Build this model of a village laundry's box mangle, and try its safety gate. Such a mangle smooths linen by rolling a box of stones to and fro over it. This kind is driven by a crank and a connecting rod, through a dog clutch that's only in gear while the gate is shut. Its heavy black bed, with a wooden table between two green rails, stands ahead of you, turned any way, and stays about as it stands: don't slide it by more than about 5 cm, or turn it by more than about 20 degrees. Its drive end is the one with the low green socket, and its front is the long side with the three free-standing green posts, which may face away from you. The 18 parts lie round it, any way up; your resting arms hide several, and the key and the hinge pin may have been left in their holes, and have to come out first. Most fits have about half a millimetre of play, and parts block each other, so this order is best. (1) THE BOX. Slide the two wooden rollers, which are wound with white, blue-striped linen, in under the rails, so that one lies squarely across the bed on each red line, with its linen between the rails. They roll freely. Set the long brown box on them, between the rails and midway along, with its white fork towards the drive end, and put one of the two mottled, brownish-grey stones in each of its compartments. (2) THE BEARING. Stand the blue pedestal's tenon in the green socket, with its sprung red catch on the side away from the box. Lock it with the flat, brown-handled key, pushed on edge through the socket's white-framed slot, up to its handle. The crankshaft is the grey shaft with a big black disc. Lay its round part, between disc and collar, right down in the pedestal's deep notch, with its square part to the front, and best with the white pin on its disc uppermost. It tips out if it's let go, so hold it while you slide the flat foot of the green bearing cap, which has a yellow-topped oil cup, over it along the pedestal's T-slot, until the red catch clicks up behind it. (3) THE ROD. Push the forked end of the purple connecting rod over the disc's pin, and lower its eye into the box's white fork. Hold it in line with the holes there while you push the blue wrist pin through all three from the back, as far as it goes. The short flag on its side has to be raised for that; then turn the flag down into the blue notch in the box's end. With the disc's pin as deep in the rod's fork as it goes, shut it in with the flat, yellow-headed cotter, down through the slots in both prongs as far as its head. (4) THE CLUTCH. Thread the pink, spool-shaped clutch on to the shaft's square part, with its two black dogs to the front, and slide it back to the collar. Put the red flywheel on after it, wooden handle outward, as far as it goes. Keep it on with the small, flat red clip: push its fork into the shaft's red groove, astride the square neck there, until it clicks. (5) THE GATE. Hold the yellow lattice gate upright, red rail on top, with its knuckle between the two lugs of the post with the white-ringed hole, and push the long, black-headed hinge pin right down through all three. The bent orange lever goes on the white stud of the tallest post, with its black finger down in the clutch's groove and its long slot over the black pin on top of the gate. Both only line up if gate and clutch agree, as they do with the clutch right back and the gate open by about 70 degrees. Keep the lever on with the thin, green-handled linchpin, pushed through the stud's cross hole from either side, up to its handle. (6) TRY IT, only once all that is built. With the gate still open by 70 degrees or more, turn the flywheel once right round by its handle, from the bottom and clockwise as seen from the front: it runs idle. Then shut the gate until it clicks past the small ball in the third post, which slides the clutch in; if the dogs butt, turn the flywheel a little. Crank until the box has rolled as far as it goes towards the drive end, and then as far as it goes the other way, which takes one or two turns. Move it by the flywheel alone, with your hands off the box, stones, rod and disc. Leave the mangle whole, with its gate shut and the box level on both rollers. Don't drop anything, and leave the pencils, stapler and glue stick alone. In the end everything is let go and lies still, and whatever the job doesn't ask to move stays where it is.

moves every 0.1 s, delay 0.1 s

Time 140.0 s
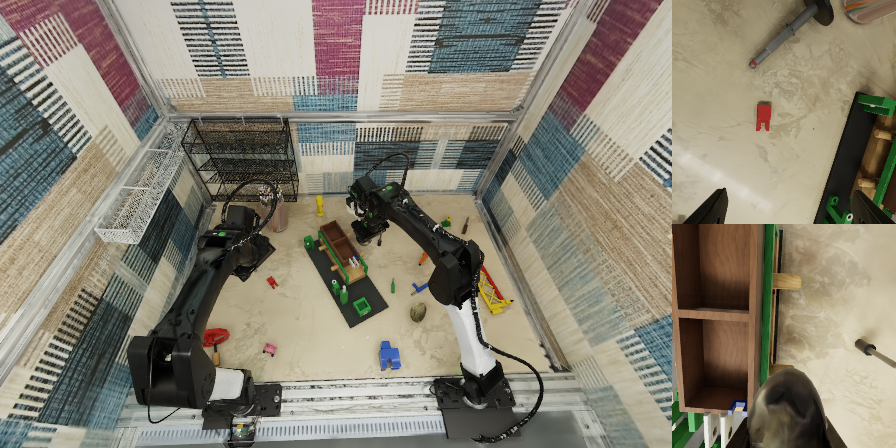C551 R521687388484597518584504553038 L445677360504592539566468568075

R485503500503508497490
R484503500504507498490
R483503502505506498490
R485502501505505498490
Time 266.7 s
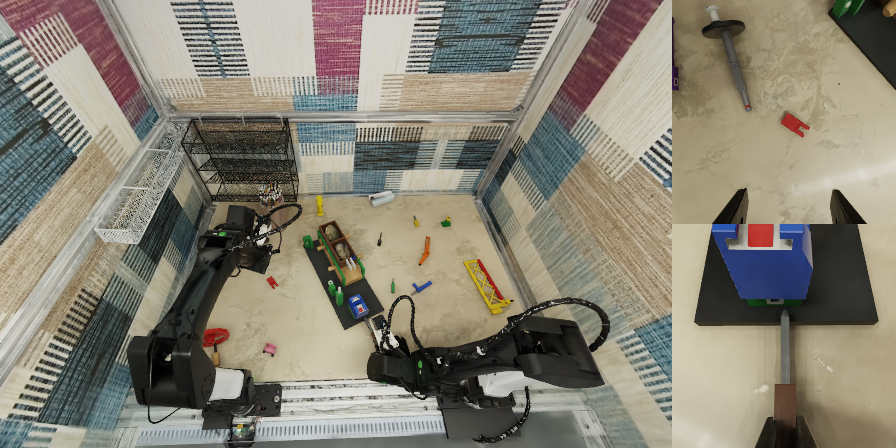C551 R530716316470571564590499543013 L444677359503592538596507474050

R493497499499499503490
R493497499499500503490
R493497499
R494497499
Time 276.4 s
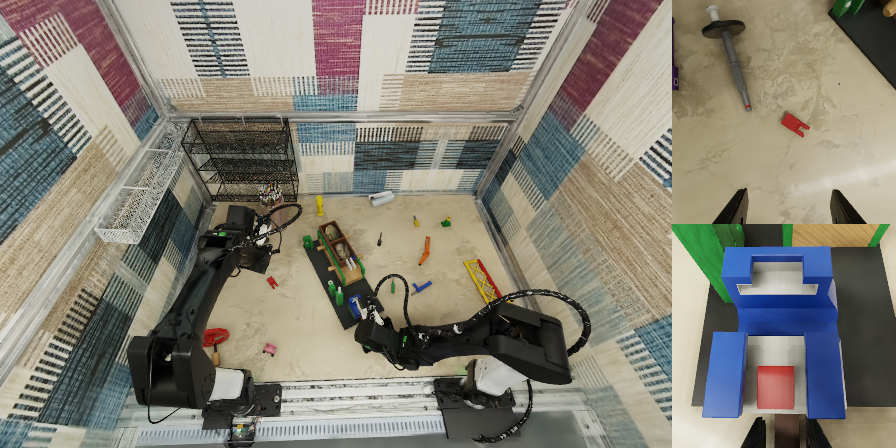C551 R522716328470574560590501544025 L444677359503592538596507474050

R512492491501502498500
R508489490501501500500
R505483489502500502500
R503486491
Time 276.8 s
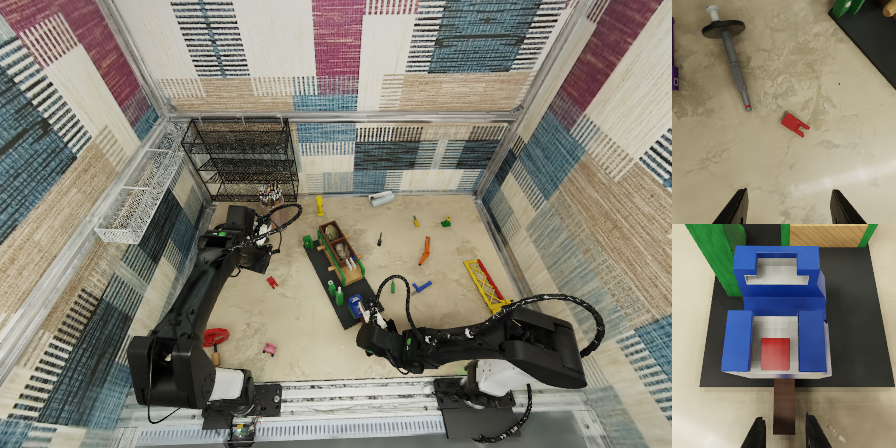C551 R523712325469574560589501545025 L444677359503592538596507474050

R504491495
R506498499
R505500499
R504499500
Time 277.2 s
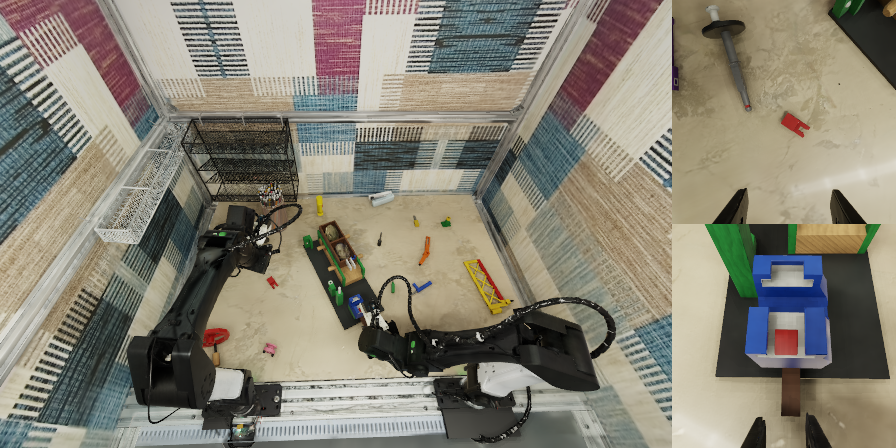C551 R523711324468573560589501545025 L444677359503592538596507474050

R503498500
R503499499
R502499499
hold
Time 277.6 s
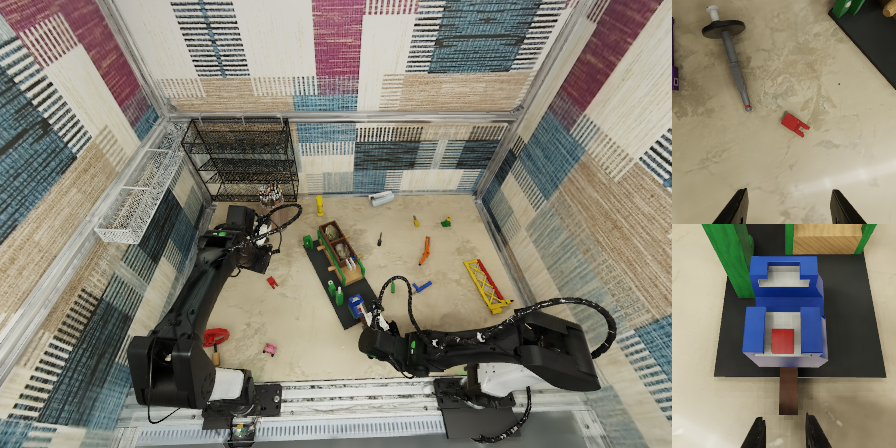C551 R524710324468572561590501545025 L444677359503592538596507474050

R502501500
R502502500
R502502500
R502502500
hold
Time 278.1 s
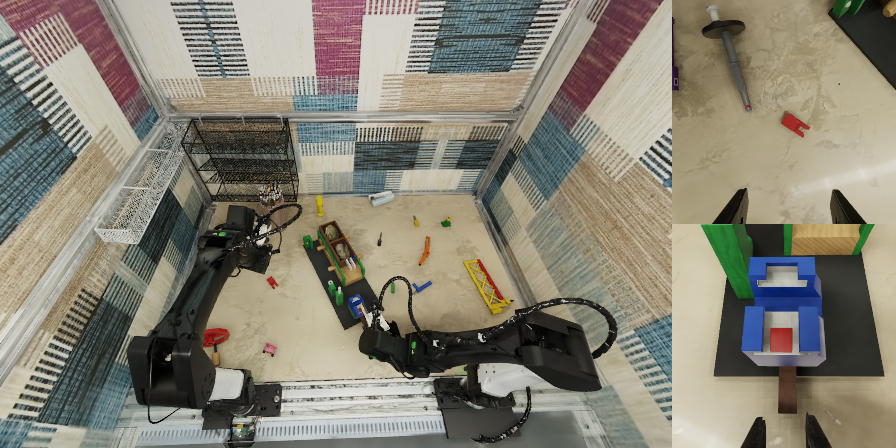C551 R524710324469572562590501544025 L444677359503592538596507474050

hold
hold
hold
R509498505496503498500 L499501516506498498480
R520496510492506496500 L498503531513497496480
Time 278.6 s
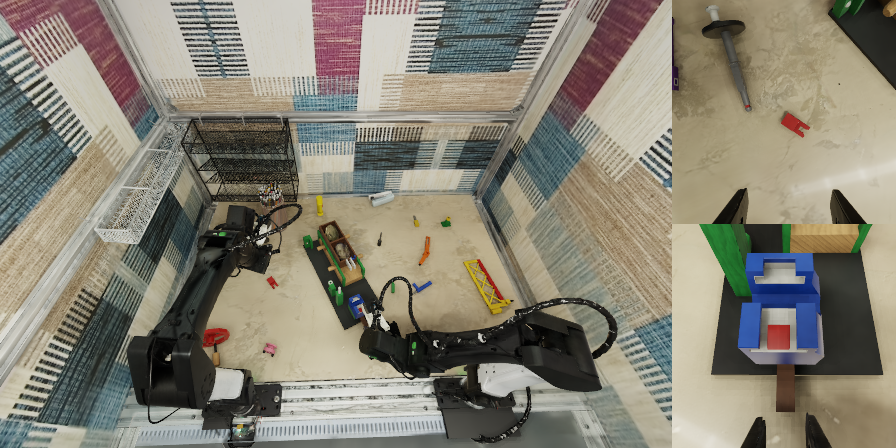C551 R525710324469573561590501544025 L444677359503592538596507474046

R520496510491507496500 L497504534514497495489
R521492511490508497500 L496510539516496494500
R522489510488509498500 L495513544518496492500
R521489509489508499500 L495514541516496492500
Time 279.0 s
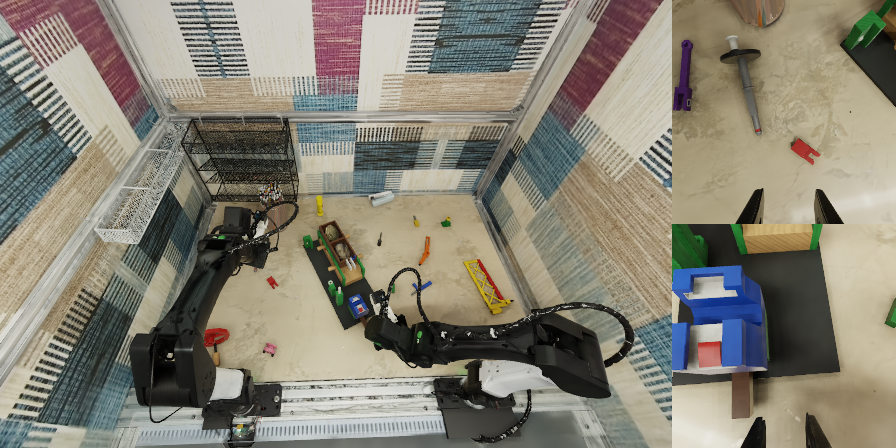C551 R532708328477577560593500536025 L442679366504587549597508478031

R524484511489510500500 L492519540517495492500
R525483509488511500500 L490520540519495492500
R522484508488510501500 L490519535518496493500
R524482508489511502500 L488522532519496493500
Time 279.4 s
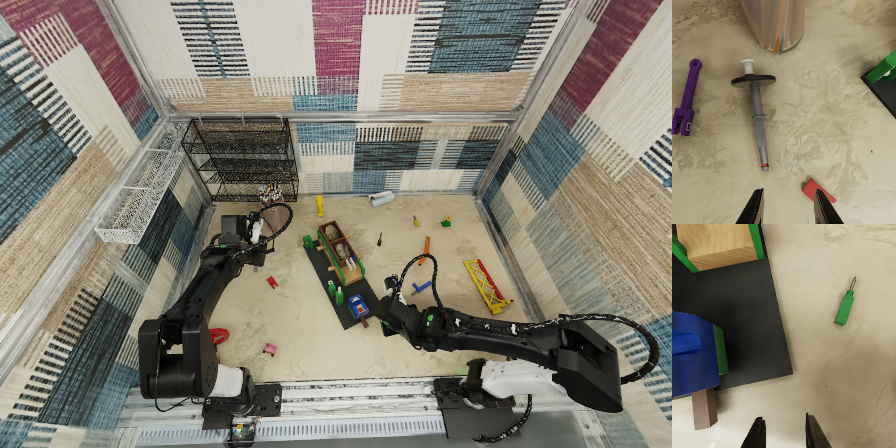C551 R541702334485582555598504520025 L437689375505579561599504486031

R526482507488511503500 L486522530521496493500
R523484505489510503500 L488518525519497494500
R521482507490510504500 L488520517516497494500
R520482507490510505500 L490519512516497495500
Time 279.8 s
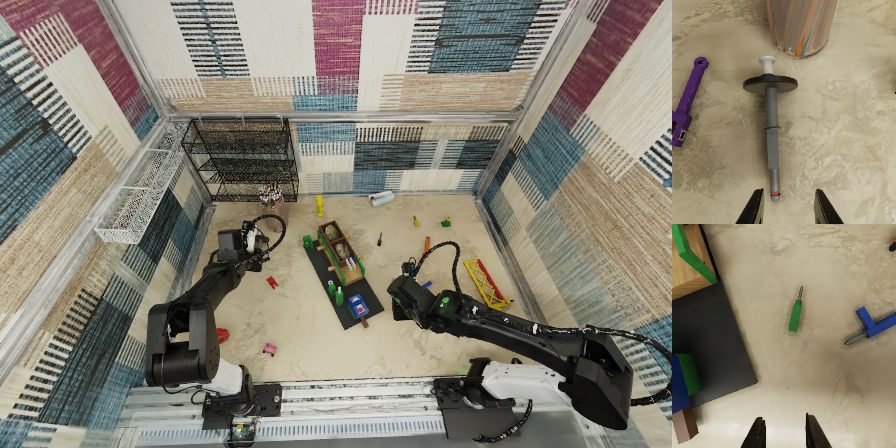C551 R550697338490586551600507506025 L432700379505572569600501492031

R517483507490510505500 L491519507514497495500
R519480512491512506500 L493524500509497496500
R520479515490512507500 L494522496506498496500
R515484511492509506500 L496513498505499497500
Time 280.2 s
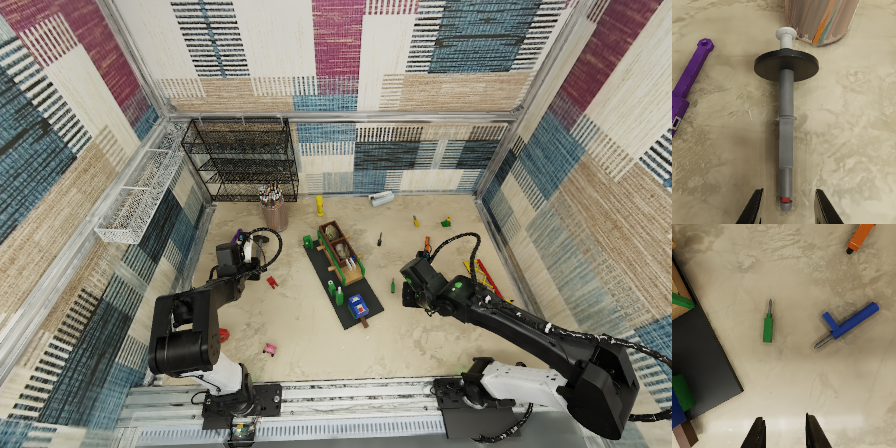C551 R557691342493588547599512493025 L429709377504568573600499496031

R515486514491509507500 L499505501504500498500
R515488515490509507500 L501498506504501498500
R513489515491508507500 L503498506504501498500
R515487518493509507500 L503499504503501498500
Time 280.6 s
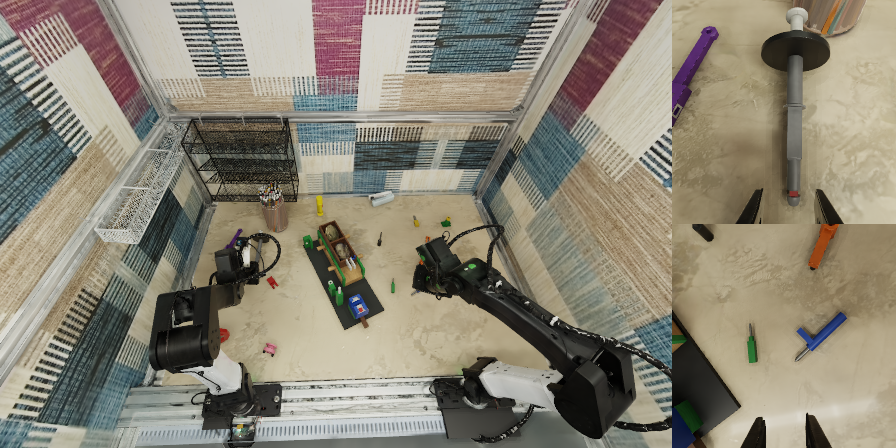C551 R566685350495590543595518474025 L428711376503567574600498497031

R517487518493509508500 L503500503502501498500
R514488517494507507500 L502502502
R516488517495507507500 L502502500
R512491513495505506500 L501502500
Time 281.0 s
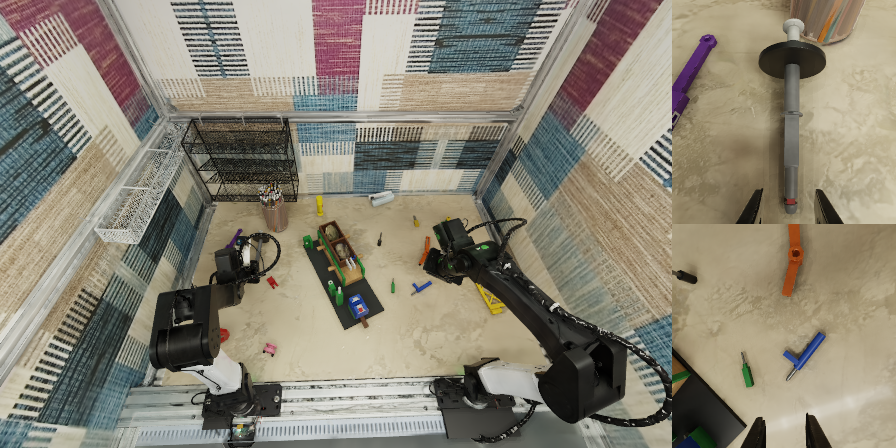C551 R573682356495591540590522461025 L428711377505565576600497496031

R511492512495504506500
R510493512496504506500
R505495508497502505500
R503495506498501504500
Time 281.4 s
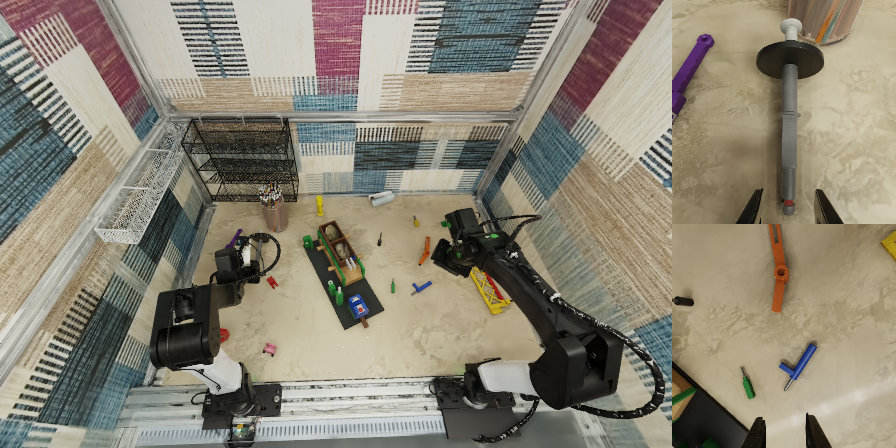C551 R578680359495592538586524454025 L428711377505565576600497496031

R502496506498500503500
R502495507499500503500
R503495508499500503500
R502496508499500503500
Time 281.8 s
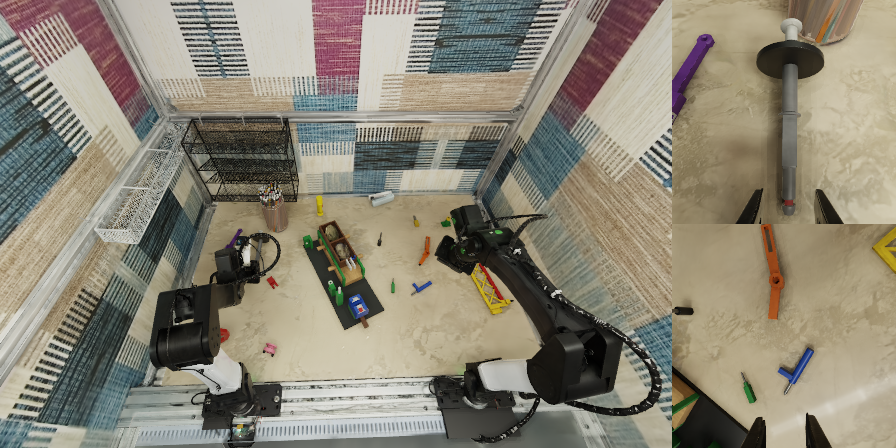C551 R580679361495592538584525452025 L428711377505565576600497496031

R502495508499500502500
R501496507499500502500
R499497505
R498498504
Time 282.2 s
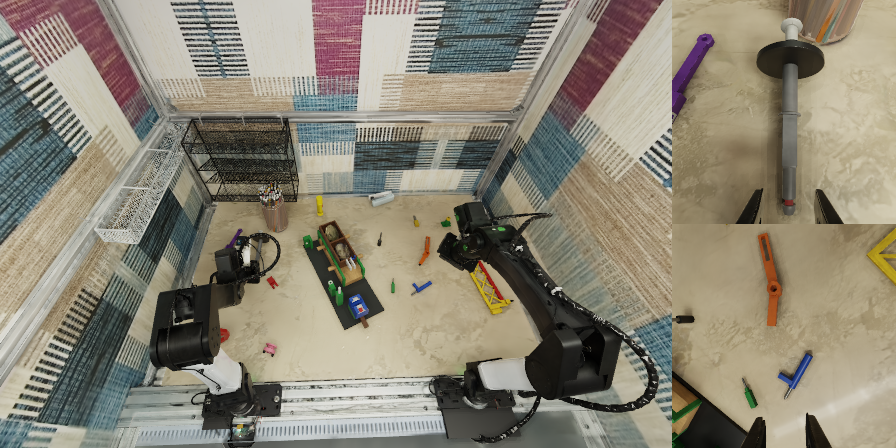C551 R581678362495592539583525450025 L428711377505565576600497496031

R497498503
R497498503
R497498503
R497499502
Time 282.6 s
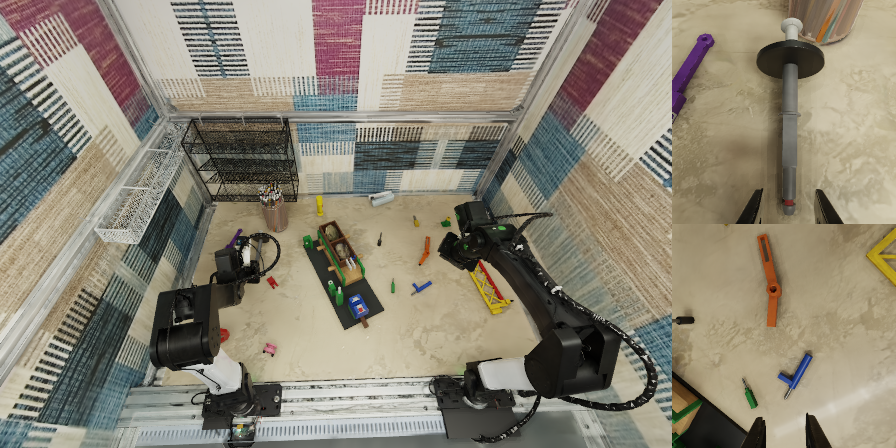C551 R581678363495592538583525450025 L428711377505565576600497496031

R498500501
hold
hold
hold
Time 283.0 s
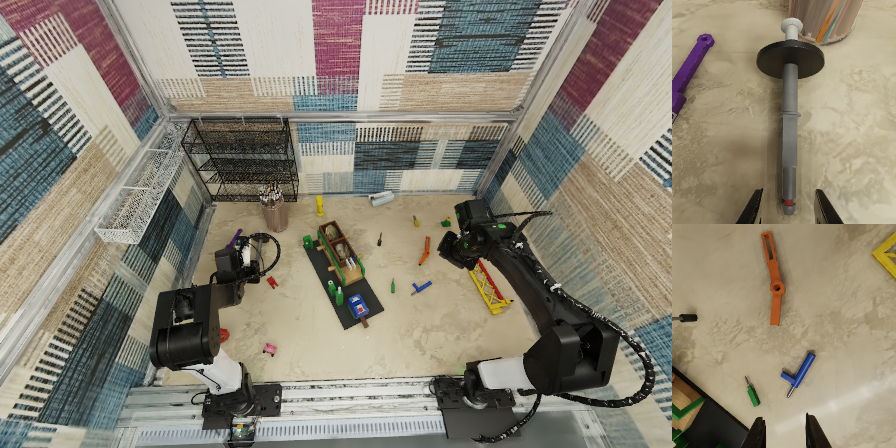C551 R581678363493592537583526451025 L428711377505565576600497496031

hold
L501504506501500500500
L502508513
L502511518
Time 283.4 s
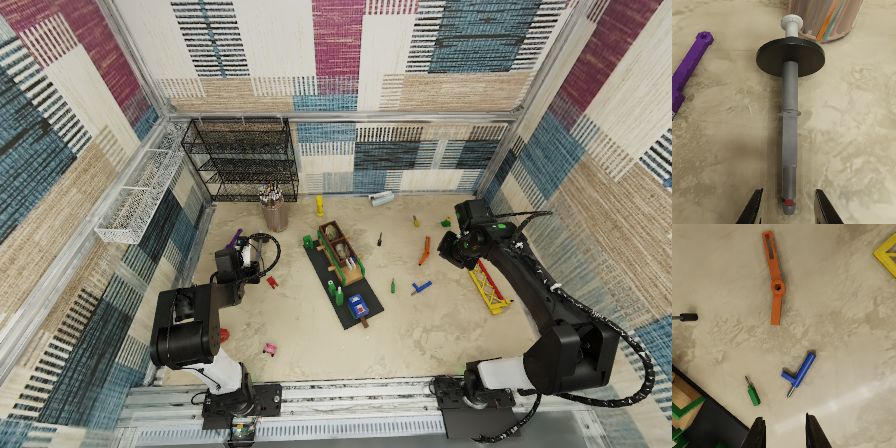C551 R581678363493592537583526451025 L428714377505567574600496497031

L502505522504500501500
L501494523507500501500
L502490524508500501500
L502490522507500501500
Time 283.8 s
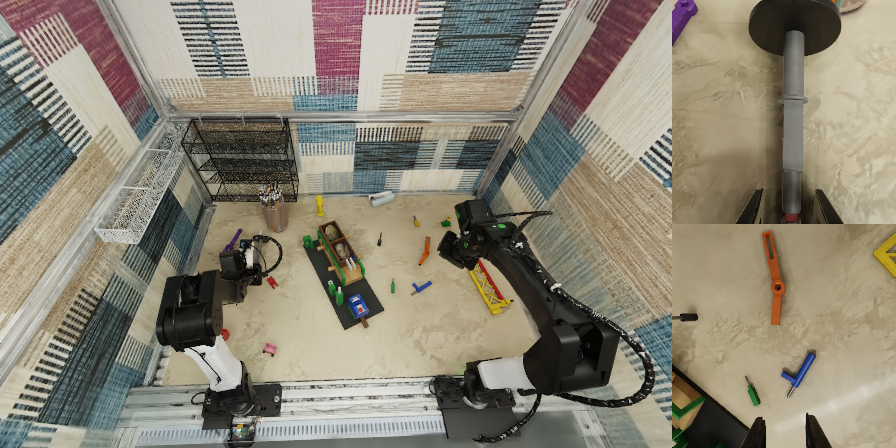C551 R581678363493592537583526451025 L428719379505568573600495497031

L502492521506500501500
L502492518505500501500
L502493517505500501500
L502494517504500501500
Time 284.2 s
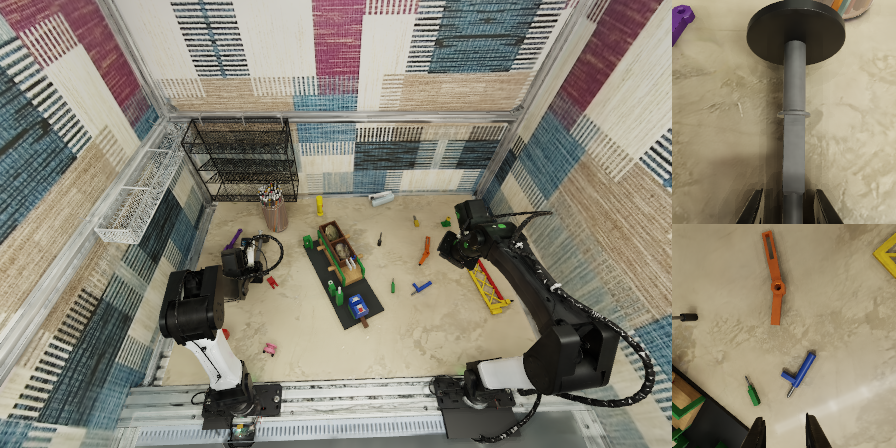C551 R581678363493592537583526451025 L428720382505568573600496497031

L503496517504501501500
L503496513503501500500
L503496510
L503496507
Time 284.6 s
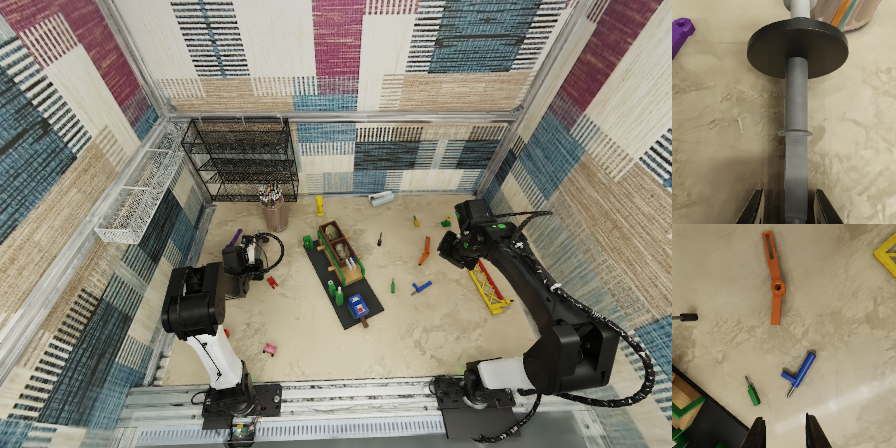C551 R581678363493592537583526451025 L428720384505567574600496497031

L503496507
L503496507
L503496507
L503497506
L503497504
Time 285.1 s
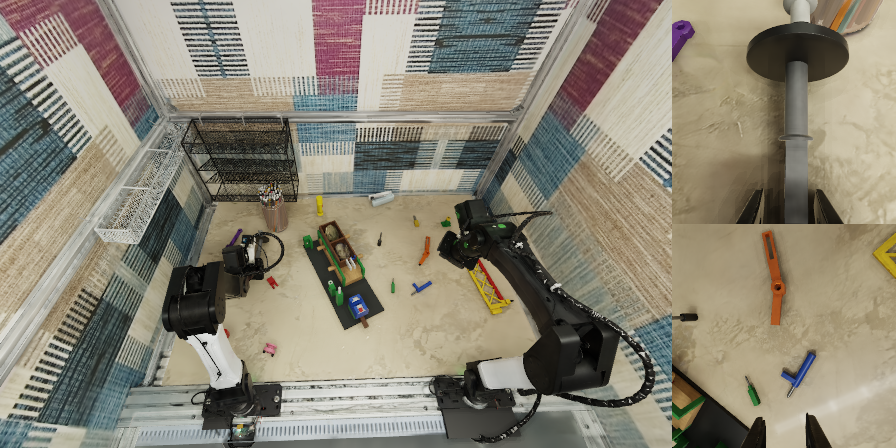C551 R581678363493592537583526451025 L429720385505566575600496497031

L502497503
L501497502
L500497502
L500497502
L500497501
L500498501
L500498501
L500498501
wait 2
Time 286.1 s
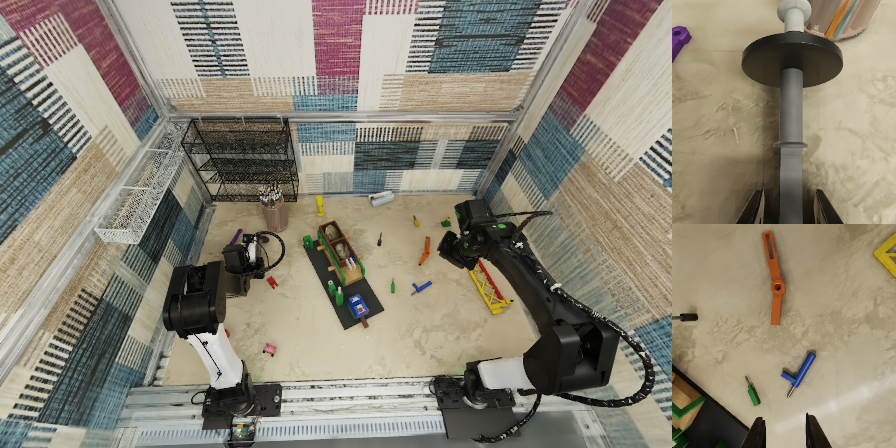C551 R581678363493592537583526451025 L429720386505566575600496496031

L500499500500500500469
L500499500500500500469
L500499500500500501489
L500499500500500501489
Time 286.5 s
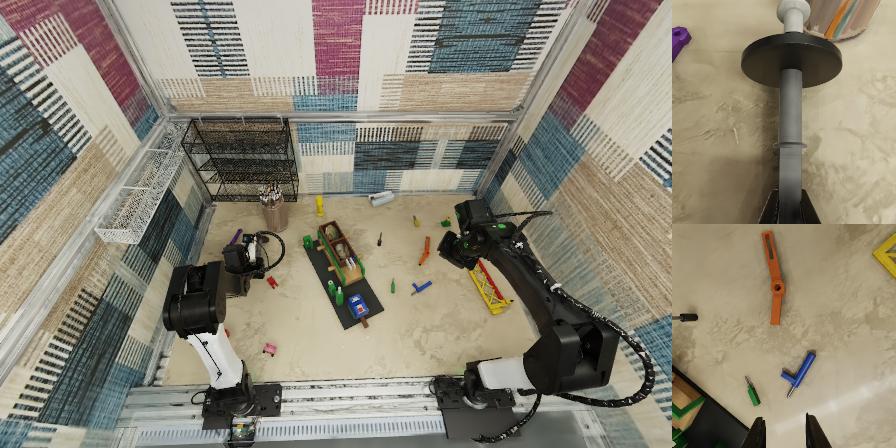C551 R581678363493592537583526451025 L429720386505566575600496496012

L500499500500500501489
L500495498499500500490
L500492496497500500490
L500485496
L500480496
L499472501501500501490
L499467506504500501490
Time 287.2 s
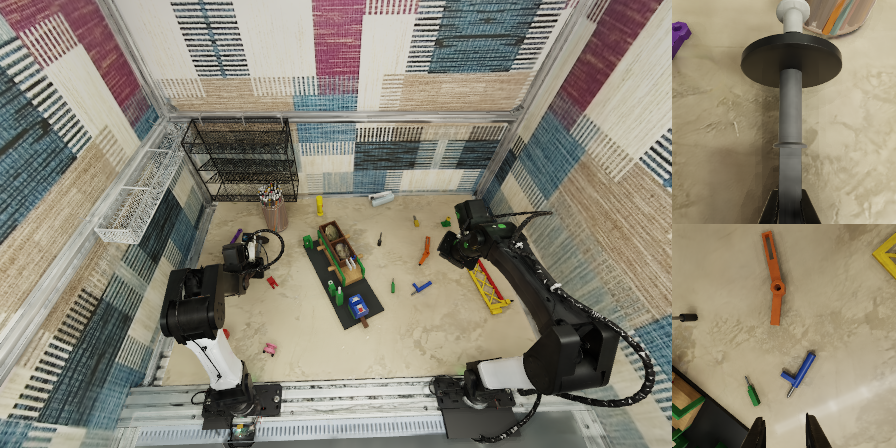C551 R581678363493592537583526451025 L429717384506569572600495496012

L499473506505500501490
L499482505504500501490
L499490502
L499492502
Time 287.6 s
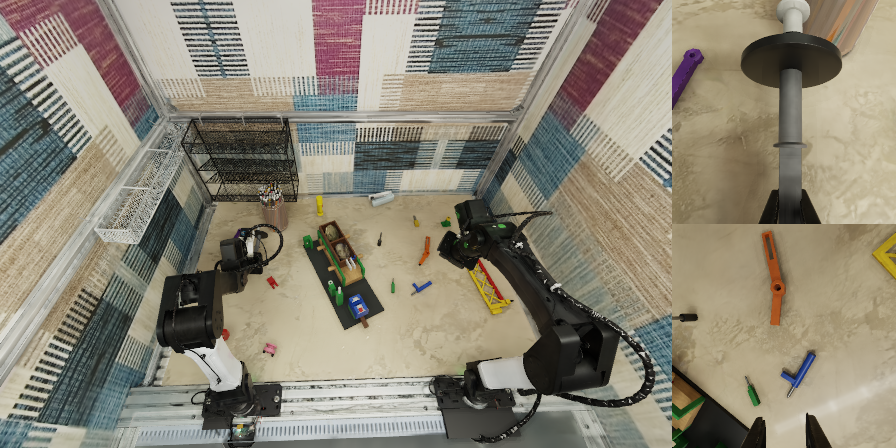C551 R581678363493592537583526451025 L429712385506567574600496496012

L499491502
L499491503
L498491503
L499491503
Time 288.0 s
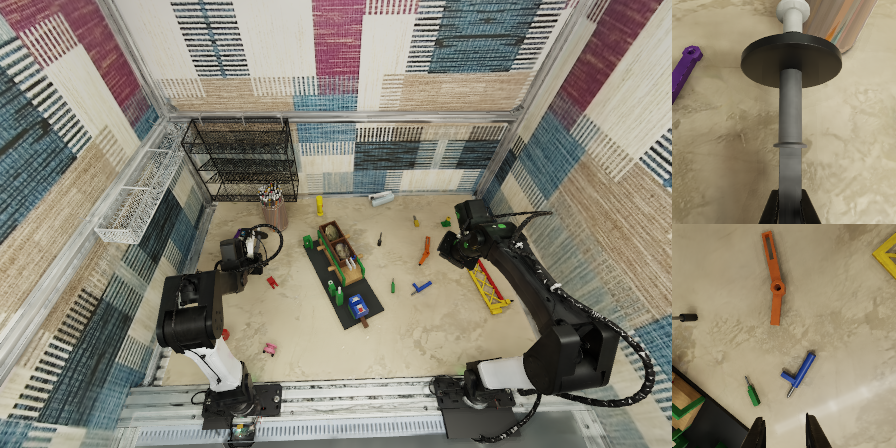C551 R581678363493592537583526451025 L429712385506567574600496496012

L499494503
L499496502
L499498502
hold
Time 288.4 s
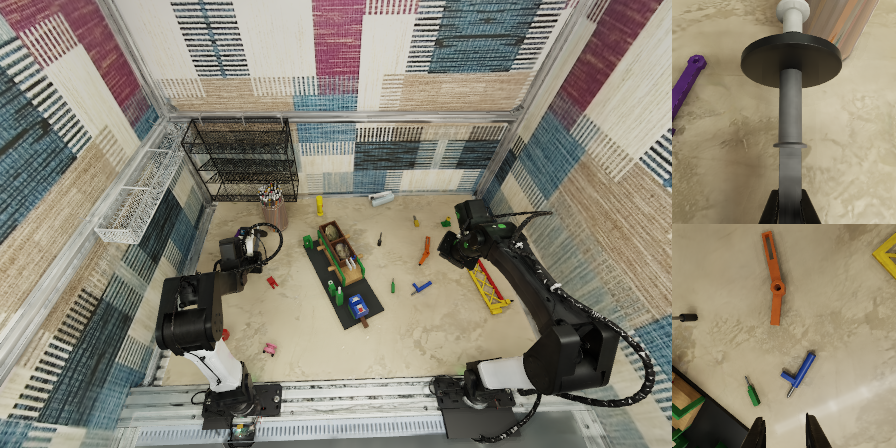C551 R581678363493592537583526451025 L429710386506566575600496496012

hold
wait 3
R501499515501493498508
R503498530501486495508
R503498528501486495500
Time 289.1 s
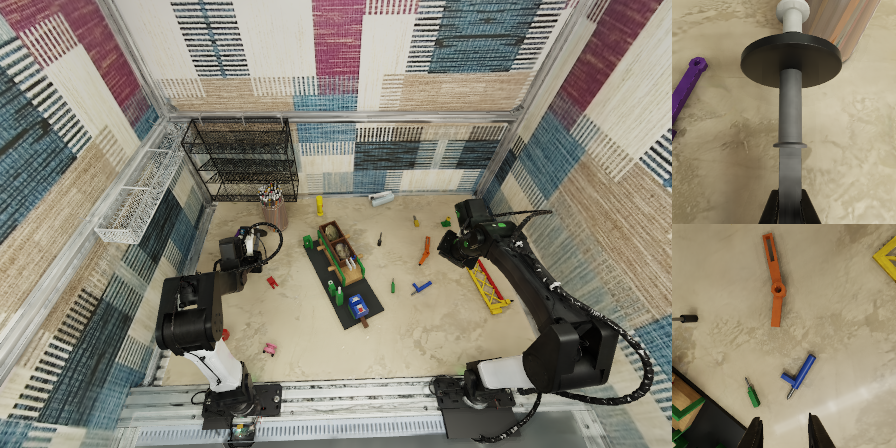C551 R582677367494593537585524453032 L429710386505566575600496496012

R503500530501484495500
R504501530501484496500
R506501539501483495500
R508506541500483495500
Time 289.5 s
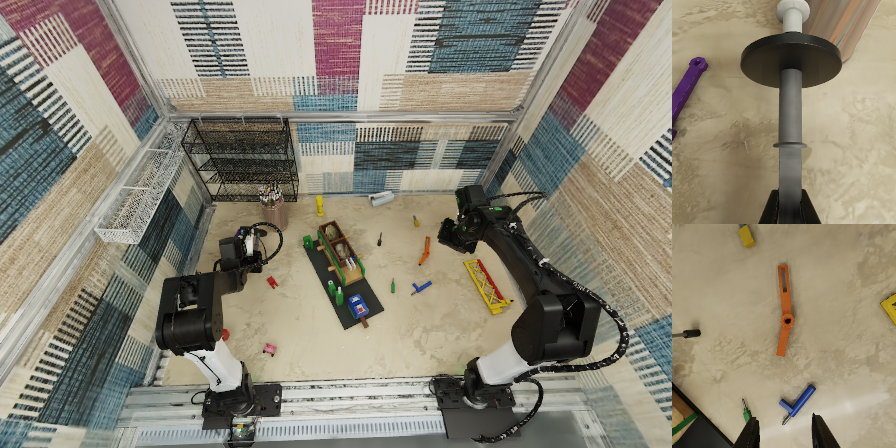C551 R585677378495592538591520464032 L429710386505566575600496496012

R508508540500482495500
R508509538500482496500
R510511537500483496500
R510514536500483496500
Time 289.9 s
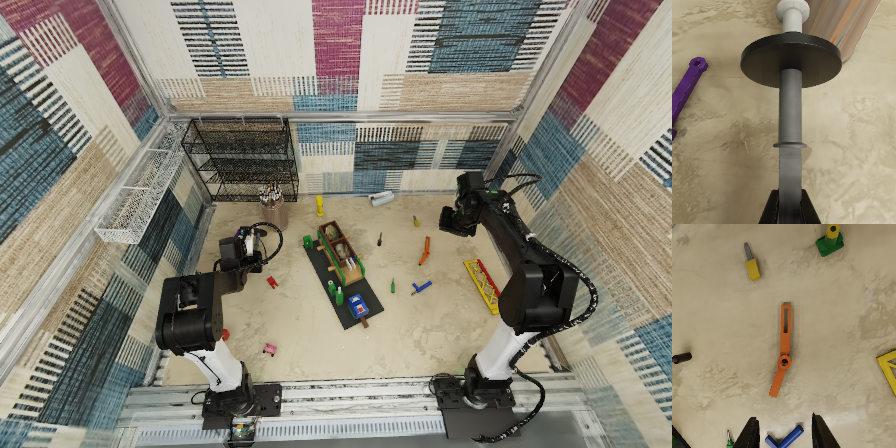C551 R589680393495592538596515476032 L429710386505566575600496496012

R511516535500483496500
R512520533500483496500
R513521533500483496500
R514522532500483496500
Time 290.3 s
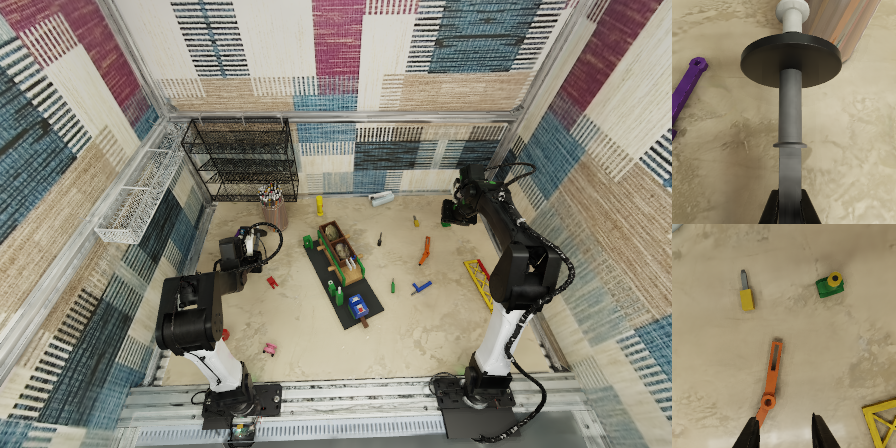C551 R595685405496593537599509489032 L429710386505566575600496496012

R515524531500483496500
R515526529500483497500
R515528527500484497500
R508520517499487498500
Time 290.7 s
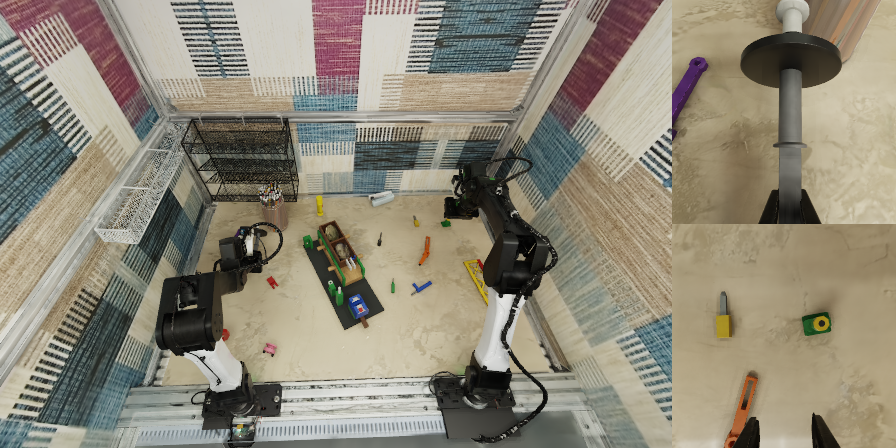C551 R603692416496593537600504501032 L429710386505566575600496496012

R506519514499489499500
R505517512500489499500
R506518512500490500500
R507521509499491500500
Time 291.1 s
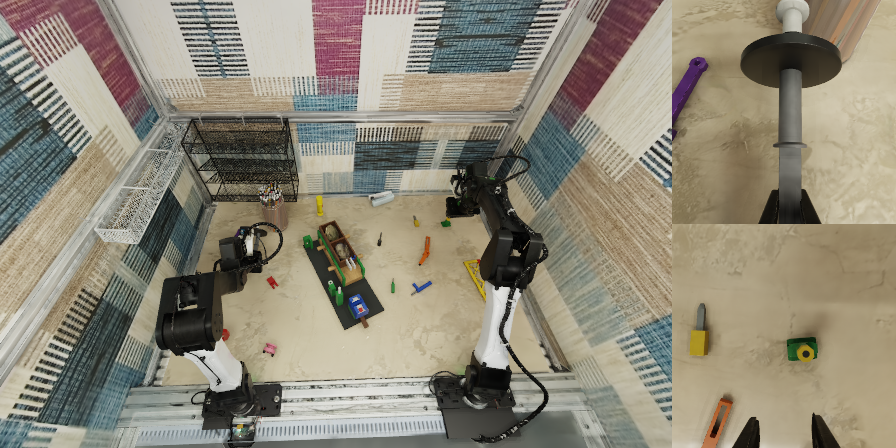C551 R607697421496592538600500509032 L429710386505566575600496496012

R505519509499493501500
R500513506499494501500
R497510505499495502500
R497509503499496502500
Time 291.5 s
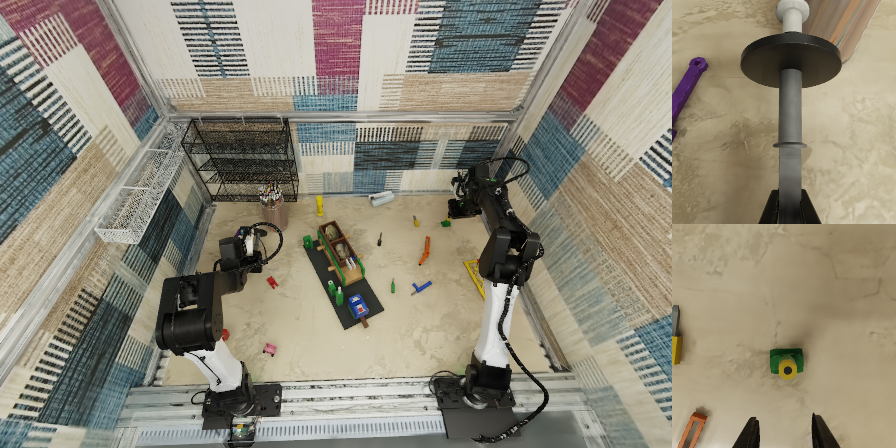C551 R610701423497593538599499512032 L429710386505566575600496496012

R498511503499496502500
R499514501498497503500
R500515502498497503500
R500514503498497503500
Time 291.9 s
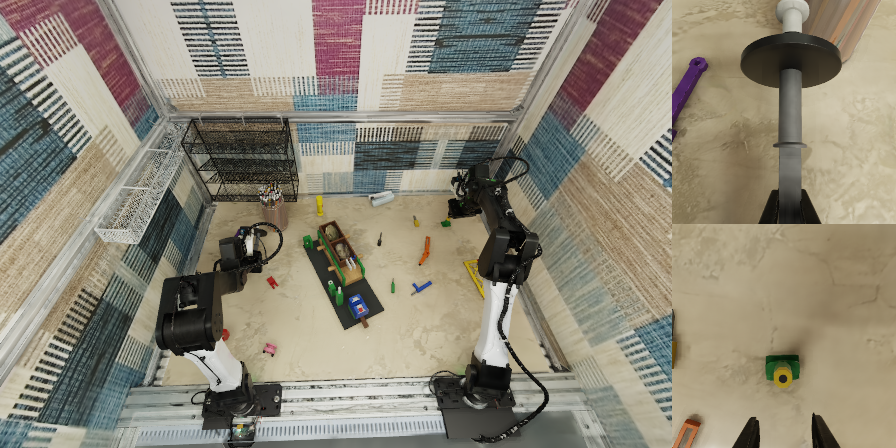C551 R611702425497593538599498513032 L429710386505566575600496496012

R498511502498497503500
R495509499498497503500
R494508496498497503500
R493508495497497503500
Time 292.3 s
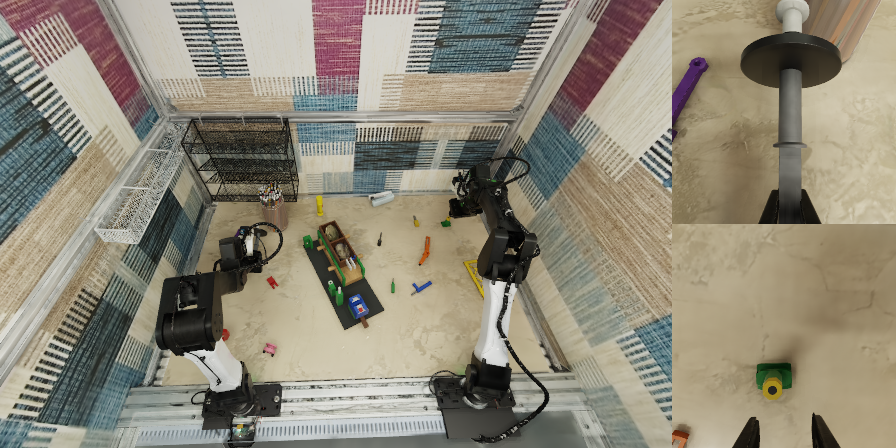C551 R612703426497592539599498513032 L429710386505566575600496496012

R493508495497497503500
R493508495497497503500
R494508495497498503500
R495508496497499502500
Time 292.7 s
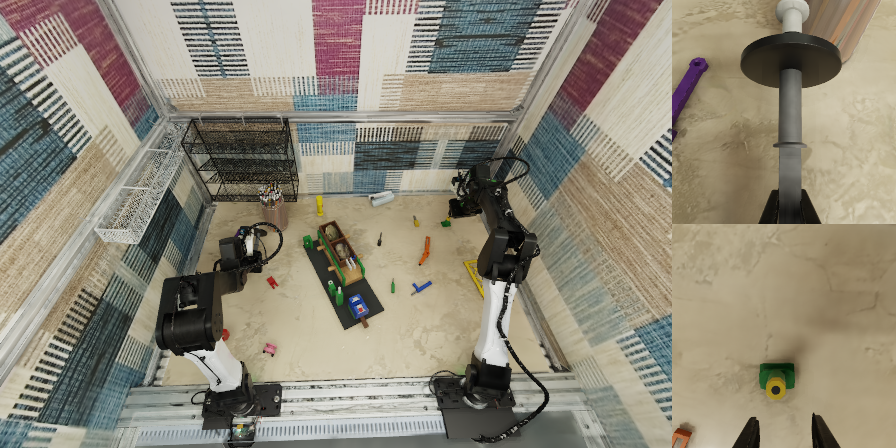C551 R612703426495592538599500515032 L429710386505566575600496496012

R497508496
R498507497
R499504498
R499502499
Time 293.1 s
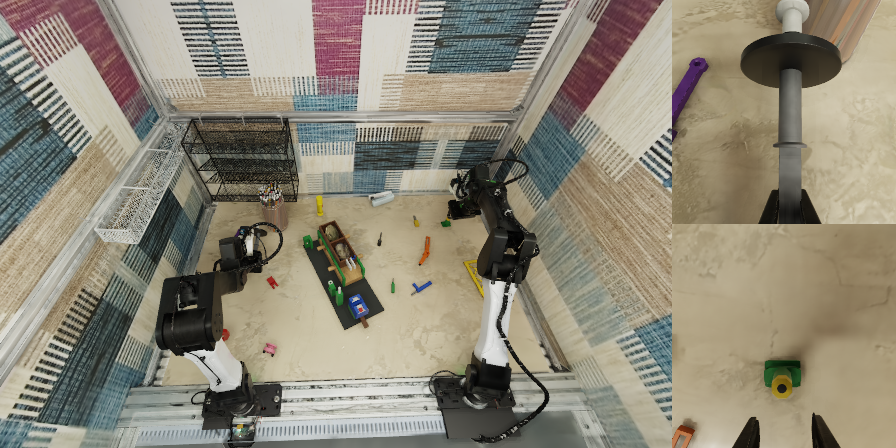C551 R611705425494593536599501515032 L429710386505566575600496496012

hold
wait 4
R498506504502500500500
R496512509503499499500
R496517510
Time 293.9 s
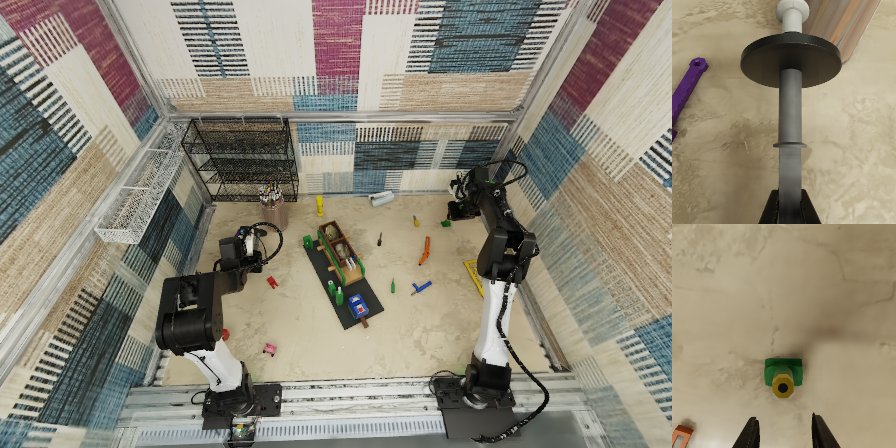C551 R611708424493594535599502515032 L429710386505566575600496496012

R497513513504500499500
R497509511504500499500
R497508511503500499500
R498506510
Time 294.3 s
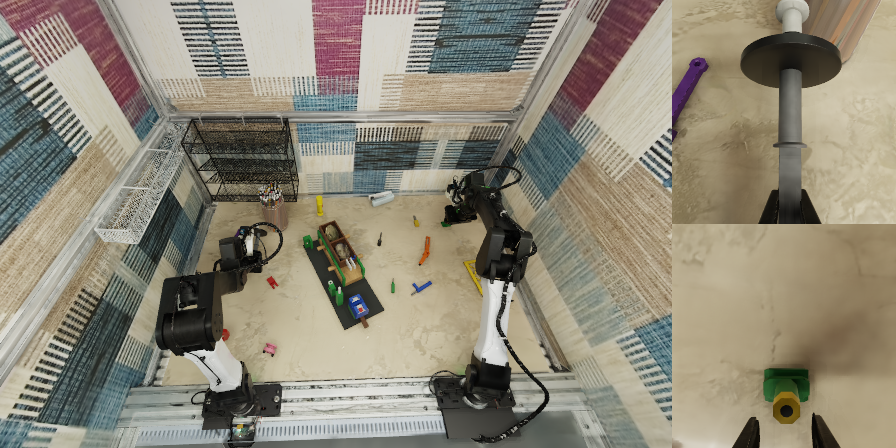C551 R610713426493593535599502516032 L429710386505566575600496496012

R499506510
R499503510
R499501511503500499500
R499500511503500499500
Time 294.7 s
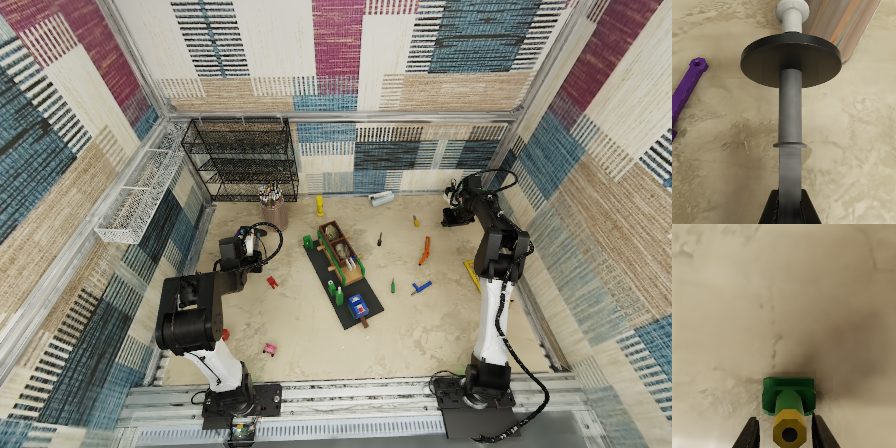C551 R610717426493594534599502516032 L429710386505566575600496496012

R499501511503500499500
R499498509503500499500
R499494509504500499500
R499494509504500499500
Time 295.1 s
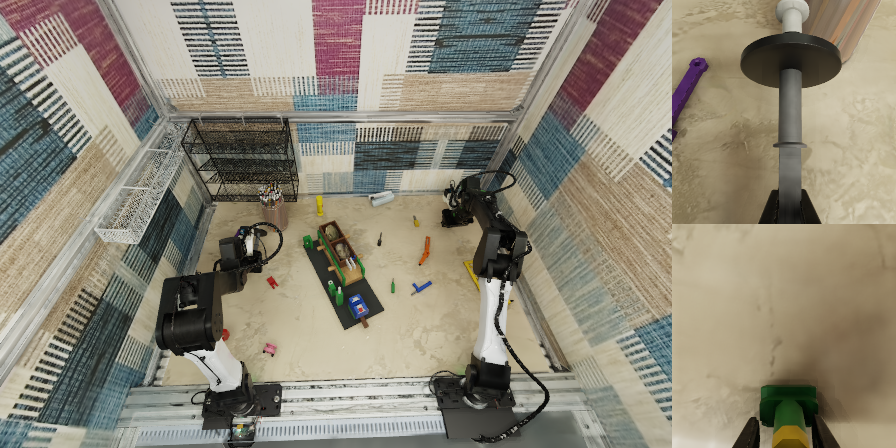C551 R610718426493594533599502516032 L429710386505566575600496496012

R499494509504500499500
R499494508503501499500
R499494508503501499500
R499494507
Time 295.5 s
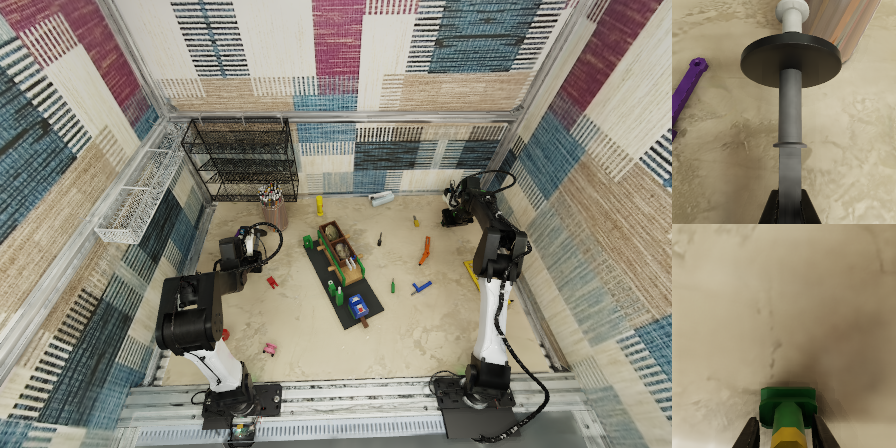C551 R610718427493594534599502516032 L429710386505566575600496496012

R500495506
R501496504
R502497502
R502499501
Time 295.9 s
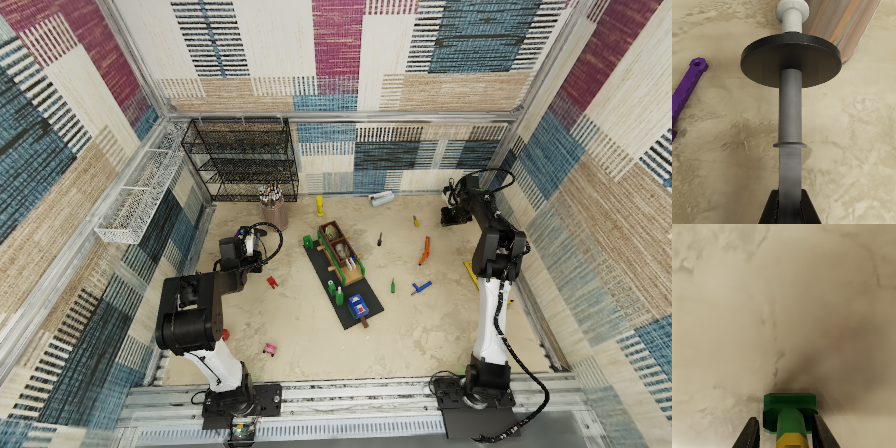C551 R609717429494593536599501516032 L429710386505566575600496496012

hold
hold
hold
R501500499500500500467
R500500499500500500467
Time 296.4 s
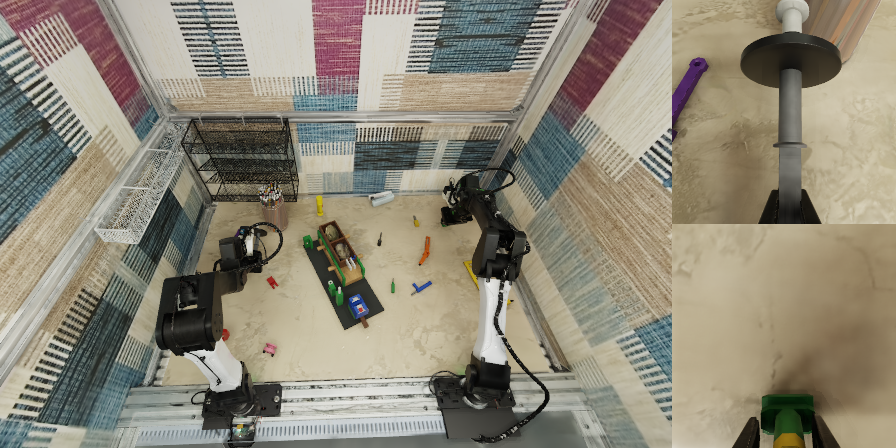C551 R609717429494593536599501515014 L429710386505566575600496496012

R501500499500500500486
R500500499500499500486
R500500499500499500486
R499494496
R499488492499500501490
R500482489
R501476486
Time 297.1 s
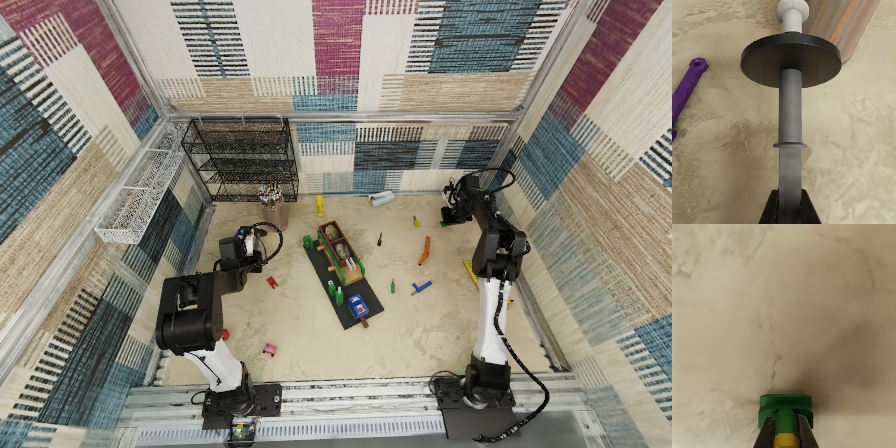C551 R609717429494593537599500515014 L429710386505566575600496496012

R500470486
R500463488
R500466492
R500470495
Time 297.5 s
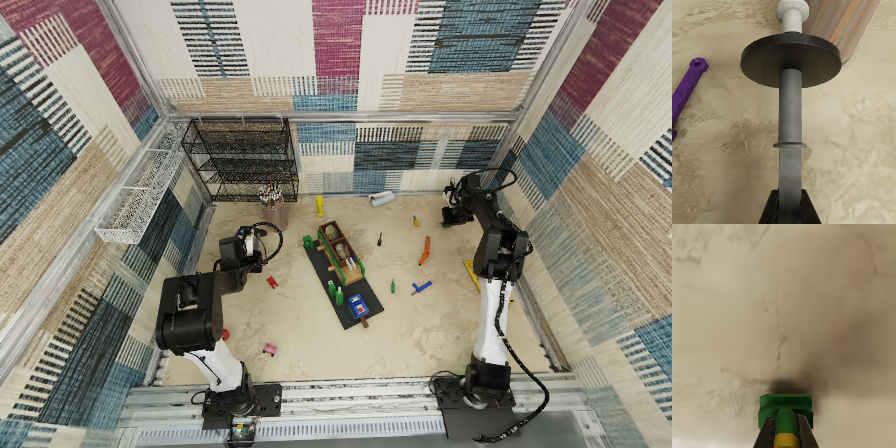C551 R609714426494594534599501515014 L429710386505566575600496496012

R501475497
R501477498503500500490
R501477499504500500490
R502476499504500500490
